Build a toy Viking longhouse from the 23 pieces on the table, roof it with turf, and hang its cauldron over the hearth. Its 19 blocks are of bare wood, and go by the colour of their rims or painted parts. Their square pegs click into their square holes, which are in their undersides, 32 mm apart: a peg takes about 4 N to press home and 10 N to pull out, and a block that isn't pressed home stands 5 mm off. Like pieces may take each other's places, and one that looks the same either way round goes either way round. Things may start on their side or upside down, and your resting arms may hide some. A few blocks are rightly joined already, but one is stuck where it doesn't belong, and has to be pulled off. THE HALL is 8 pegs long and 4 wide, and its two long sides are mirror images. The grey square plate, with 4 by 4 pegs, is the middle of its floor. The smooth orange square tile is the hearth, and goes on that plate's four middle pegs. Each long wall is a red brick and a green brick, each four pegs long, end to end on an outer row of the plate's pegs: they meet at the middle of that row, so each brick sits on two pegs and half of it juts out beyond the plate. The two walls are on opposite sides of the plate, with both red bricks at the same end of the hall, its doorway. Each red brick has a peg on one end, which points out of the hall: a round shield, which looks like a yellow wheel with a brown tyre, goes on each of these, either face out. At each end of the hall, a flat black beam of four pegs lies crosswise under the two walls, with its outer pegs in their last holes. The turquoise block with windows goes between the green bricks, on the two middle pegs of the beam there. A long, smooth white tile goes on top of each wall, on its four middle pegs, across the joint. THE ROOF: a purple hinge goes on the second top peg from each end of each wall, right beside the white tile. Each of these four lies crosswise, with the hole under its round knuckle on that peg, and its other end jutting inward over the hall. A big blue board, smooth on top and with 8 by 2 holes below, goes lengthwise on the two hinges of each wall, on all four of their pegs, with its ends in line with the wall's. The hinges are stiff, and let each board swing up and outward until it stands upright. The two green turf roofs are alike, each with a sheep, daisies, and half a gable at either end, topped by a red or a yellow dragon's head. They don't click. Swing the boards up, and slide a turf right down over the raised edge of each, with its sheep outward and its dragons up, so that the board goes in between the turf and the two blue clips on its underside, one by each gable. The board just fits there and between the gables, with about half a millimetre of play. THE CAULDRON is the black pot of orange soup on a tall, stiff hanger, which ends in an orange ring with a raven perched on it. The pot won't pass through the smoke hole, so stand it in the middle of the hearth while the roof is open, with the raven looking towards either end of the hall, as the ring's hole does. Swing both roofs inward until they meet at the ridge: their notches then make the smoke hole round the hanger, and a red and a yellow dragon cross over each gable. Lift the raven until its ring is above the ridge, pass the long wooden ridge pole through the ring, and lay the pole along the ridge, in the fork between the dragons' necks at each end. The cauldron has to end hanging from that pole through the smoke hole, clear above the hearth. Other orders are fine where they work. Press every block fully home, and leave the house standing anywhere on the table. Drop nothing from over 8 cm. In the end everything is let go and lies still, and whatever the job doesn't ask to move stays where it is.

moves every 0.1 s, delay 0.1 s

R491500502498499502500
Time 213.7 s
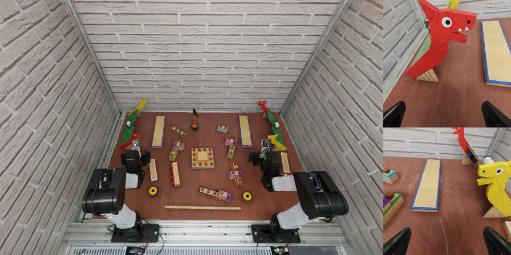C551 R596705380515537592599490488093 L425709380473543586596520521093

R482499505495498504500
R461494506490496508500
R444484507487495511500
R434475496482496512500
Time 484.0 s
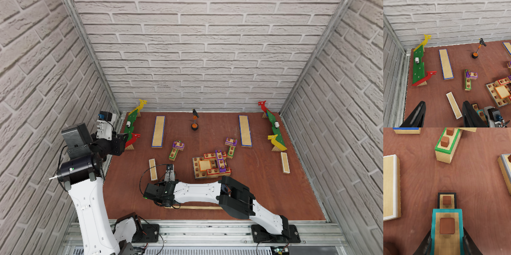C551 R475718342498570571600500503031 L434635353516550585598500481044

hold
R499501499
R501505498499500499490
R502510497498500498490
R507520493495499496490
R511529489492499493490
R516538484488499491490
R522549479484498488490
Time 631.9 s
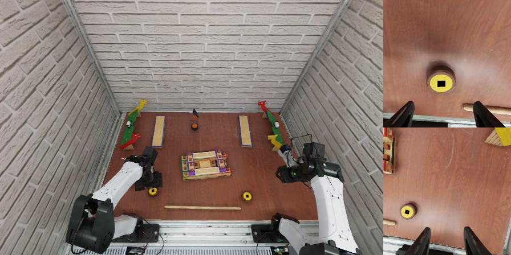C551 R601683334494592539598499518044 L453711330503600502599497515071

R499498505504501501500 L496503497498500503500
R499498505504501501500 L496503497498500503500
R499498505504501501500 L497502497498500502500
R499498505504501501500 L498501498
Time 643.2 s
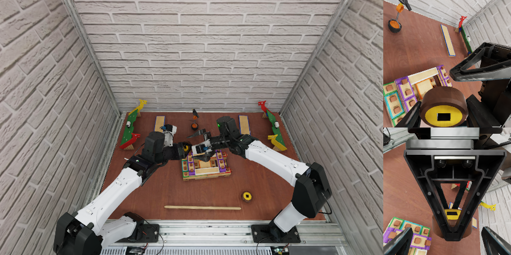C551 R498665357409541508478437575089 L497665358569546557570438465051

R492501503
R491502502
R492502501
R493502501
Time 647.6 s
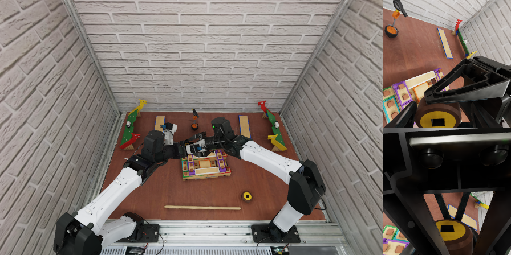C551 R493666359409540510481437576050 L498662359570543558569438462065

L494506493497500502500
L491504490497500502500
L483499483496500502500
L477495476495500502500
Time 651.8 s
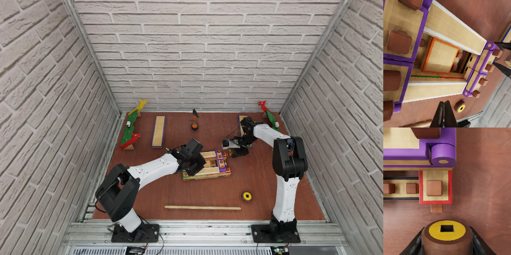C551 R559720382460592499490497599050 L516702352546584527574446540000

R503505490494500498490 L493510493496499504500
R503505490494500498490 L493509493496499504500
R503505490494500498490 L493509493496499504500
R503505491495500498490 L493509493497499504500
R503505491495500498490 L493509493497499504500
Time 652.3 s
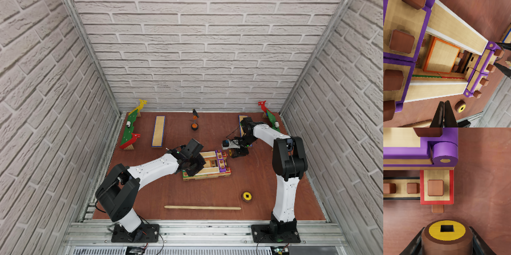C551 R559720382460592498490498599050 L516702352546585527574447541000

R503504492495500498490 L494509493497500504500
R502503493496500499490 L494509493497500503500
R502503493496500499490 L493509494497499503500
R502502494497500499490 L493508494497499503500
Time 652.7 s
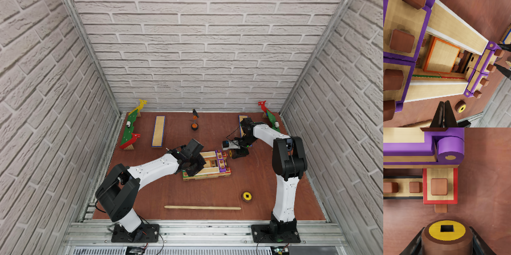C551 R560720381461592497490499600050 L516703352546585527574447541000

R502502495497500499490 L494508494497500503500
R502502495497500499490 L494508494497500503500
R502502495497500499490 L494508494497499503500
R501503494497500499490 L494509494497500503500
R500503495 L494511494497500503500
R498503495498500499490 L494515494497500503500
R496504495499500499490 L495519494497500503500
R495504495 L495522495497500503500
R495503496500500499490 L496522495498500503500
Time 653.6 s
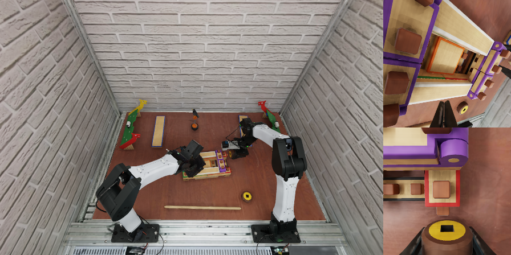C551 R559721380461592496490500600050 L515705351545586526575448541000

R496501499 L494521494497500503500
R497500500 L492520492497500504500
R497499500 L489521489495500506500
R497498500 L485522487493499508500
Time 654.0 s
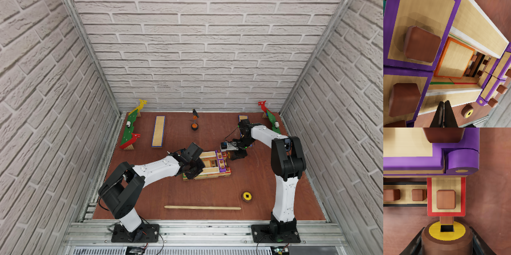C551 R558722379461592496490501600050 L514710350544587524576450542000

R498498499 L482524484492499510500
R498498499 L478528480490499512500
L474533477488499514500
L471536475487499515500
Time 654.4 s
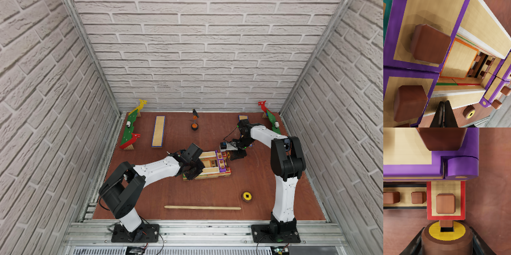C551 R557722379462592496490501600050 L514710350543587524576451542000

L470538474487499516500
L468540472486499517500
R500498500 L466542470485499518500
R500497501 L464544469484499519500
R500497501 L462546467484499519500
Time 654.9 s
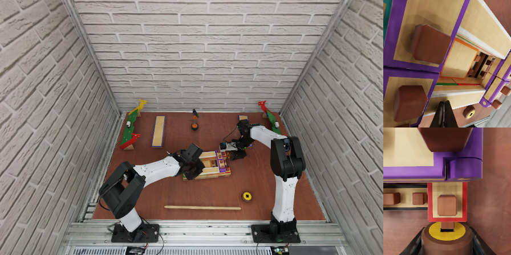C551 R557722379462592496490501600050 L514711350543587524576451542000

R500497501 L462547467483499520500
R500497501 L460549465483499521500
R500497501 L459550464482499521500
R500497501 L459550464482499521500
R500497501 L459550464482499521500
R500497501 L459550464482499521500
R500497501 L459550464482499521500
R500497501 L459550464482499521500
R500497501 L459550464482499521500
R500497501 L459550464482499521500
R500497501 L459550464482499521500
R500498501 L459550464482499521500
L459550464482499521500
L459550464482499521500
L459550464482499521500
L459550464482499521500
R500499500 L459550464482499521500
R500499500 L459550464482499521500
R500499500 L459550464482499521500
R500498500 L459550464482499521500
L459550464482499521500
L459550464482499521500
L459550464482499521500
L459550464482499521500
L459550464482499521500
L459550464482499521500
L459550464482499521500
L459550464482499521500
L459550464482499521500
L459550464482499521500
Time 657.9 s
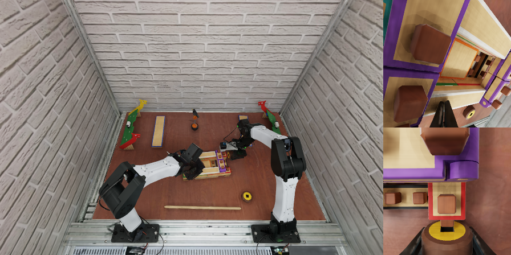C551 R557721379462592496490500600050 L514711350543587524576451542000

R499500501 L459550464482499521500
L459550464482499521500
R498500501 L459550464482499521500
R497500501 L459550464482499521500
R497500501 L459550464482499521500
R496500501 L459550464482499521500
R496500501 L459550464482499521500
R496500501 L459550464482499521500
R496500502 L459550464482499521500
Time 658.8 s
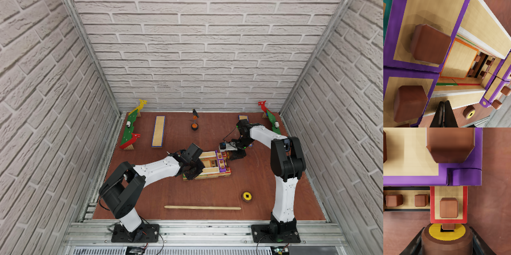C551 R556721379462592496490501599050 L514711350543587524576451542000

R496500502 L459550464482499521500
R496499502 L459550464482499521500
R496499502 L459550464482499521500
R496499502 L459550464482499521500
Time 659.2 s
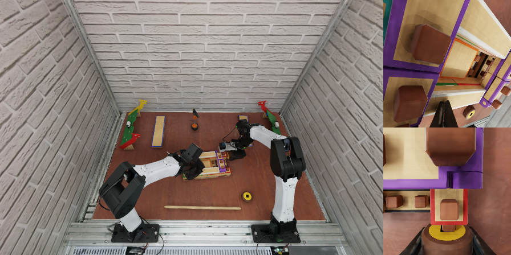C551 R556722379462593495490501600050 L514711350543587524576451542000

R496499502 L459550464482499521500
R496499502 L459550464482499521500
R496499502 L459550464482499521500
R496499502 L459550464482499521500
R496499502 L459550464482499521500
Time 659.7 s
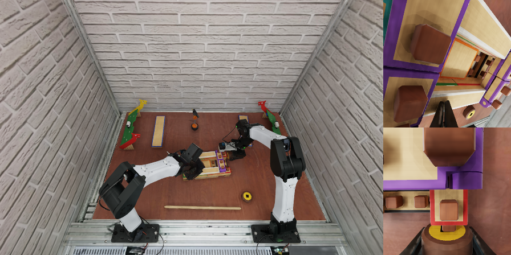C551 R556722379463593496491501600050 L514711350543587524576451542000

R496499502 L459550464482499521500
R496499502 L459550464482499521500
R496499502 L459550464482499521500
R497500500 L459550464482499521500
L459550464482499521500
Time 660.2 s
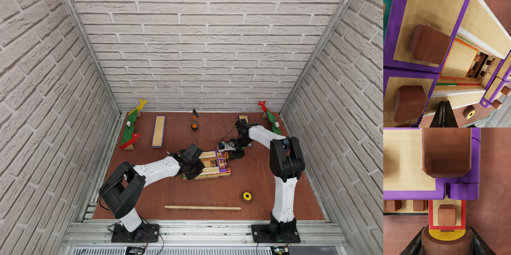C551 R555721379463593496490500599050 L514711350543587524576451542000

L459550464482499521500
L459550464482499521500
L459550464482499521500
L459550464482499521500
L459550464482499521500
L459550464482499521500
R497499499500500503490 L459550464482499521500
R491498498500499504490 L459550464482499521500
R480495496499497508490 L459550464482499521500
R471492493499496512490 L459550464482499521500
R460489491499494516490 L459550464482499521500
R450486489498493520490 L459550464482499521500
R448485486497492520490 L459550463482499521500
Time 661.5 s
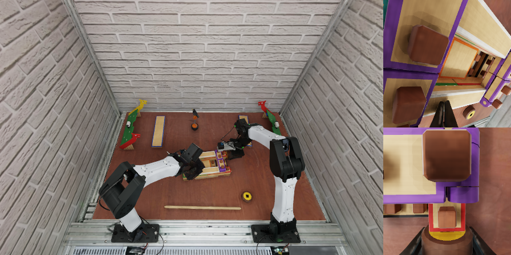C551 R553721380462592498489498599050 L514710350543587525576451542000

R448485483496492520490 L460550463481499521500
R452485482495492519490 L460550463481499521500
R453486481495492519490 L460550463481499521500
R451484480494492521490 L460550463482499521500
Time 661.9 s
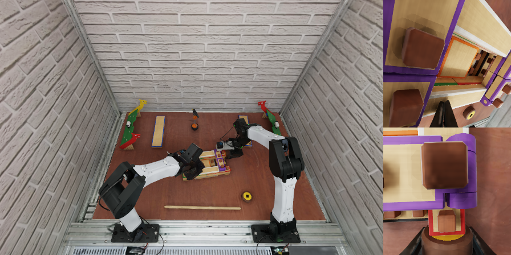C551 R552721381460592500489496599050 L514710350543587525576451542000

R448482480494492522490 L460550463481499521500
R446481479494491524490 L460550463481499521500
R444479479494491526490 L460550463481499521500
R444479479494491526490 L460550463481499521500
R445479479493491525490 L460550463482499521500
R450481480493492523490 L460550463482499521500
R454483480494493521490 L460550463482499521500
R466487483494495516490 L460550463482499521500
R478492486494497511490 L460550463482499521500
R489497488495499506490 L460550463482499521500
R500501491495501501490 L460550463482499521500
R504503492495501499490 L460550463482499521500
R508504493496502498490 L460550463482499521500
R507504493496502498490 L460550463482499521500
R506504492496501498490 L460550463482499521500
R505504492496501498490 L460550463482499521500
R505504492496501498490 L460550463482499521500
R505504492496501498490 L460550463482499521500
R505504492496501498490 L460550463482499521500
R505504492496501498490 L460550463482499521500
R504504492496501498490 L460550463482499521500
R502503492496500499490 L460550463481499521500
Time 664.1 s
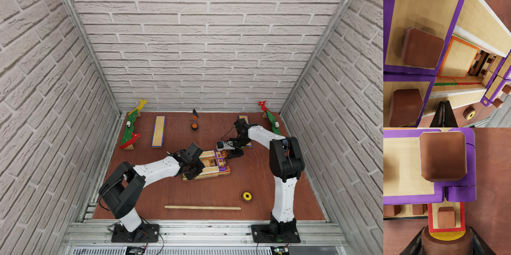C551 R553721381460592499490497599050 L514710350542587525576451543000

R501502494 L460550463481499521500
R501502495 L460550463481499521500
R497501494498499500490 L460550463481499521500
R494500493498498502490 L460550463481499521500
R484497492497496505490 L460550463481499521500
R474494490497494508490 L460550463481499521500
R464490488497491512490 L460550463481499521500
R453487486497489516490 L460550463481499521500
R444484484496488519490 L460550463481499521500
R437481482496486523490 L460550463481499521500
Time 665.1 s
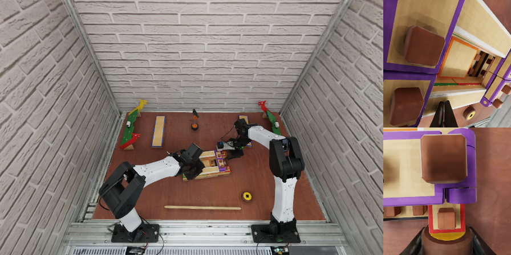C551 R552721380460592499490497599050 L514711350542587525576451543000

R436480482496486523490 L460550463481499520500
R434479480495486525490 L460550463481499520500
R435479479495486524490 L460550463481499520500
R437480477494487524490 L461550463481500520500
